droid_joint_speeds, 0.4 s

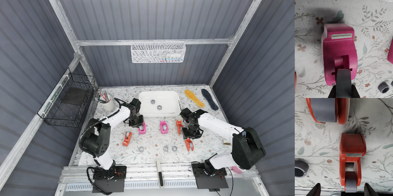R joints 26 83 53 -66 -2 22, 177 -207 78, -13 -1 -99, 8 -100 0, 56. L joints -26 97 68 -52 17 -29, 277 118 82, -1 -32 -95, 2 -95 32, 18. Camera -121 66 886, 63 0 -77, -2 -100 -1

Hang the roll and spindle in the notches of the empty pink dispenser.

[0.00, 0.00, 0.00, 0.00, 0.00, 0.00, 0.41, -0.03, 0.03, 0.00, 0.02, -0.05, -0.01, 1.00]
